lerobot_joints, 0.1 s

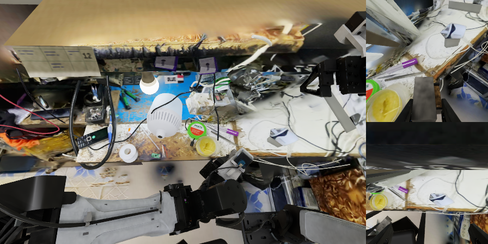R joints -13 77 98 -83 -6 -12, 278 -353 303, 47 1 -88, 1 -100 0, 95. L joints -81 114 61 24 -34 -11, 175 -179 93, 66 -63 -41, -72 -69 -10, 35. Camera 40 -9 560, 51 -6 -86, -4 -100 4
{"right_j1.pos": -12.6, "right_j2.pos": 77.0, "right_j3.pos": 97.6, "right_j4.pos": -83.2, "right_j5.pos": -6.3, "right_j6.pos": -12.2, "right_grip.pos": 100, "left_j1.pos": -80.7, "left_j2.pos": 114.3, "left_j3.pos": 60.8, "left_j4.pos": 24.2, "left_j5.pos": -33.6, "left_j6.pos": -11.3, "left_grip.pos": 37}

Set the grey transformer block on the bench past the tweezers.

{"right_j1.pos": -12.6, "right_j2.pos": 77.0, "right_j3.pos": 97.6, "right_j4.pos": -83.2, "right_j5.pos": -6.3, "right_j6.pos": -12.2, "right_grip.pos": 100, "left_j1.pos": -81.6, "left_j2.pos": 125.6, "left_j3.pos": 74.8, "left_j4.pos": 18.5, "left_j5.pos": -44.6, "left_j6.pos": -15.8, "left_grip.pos": 0}
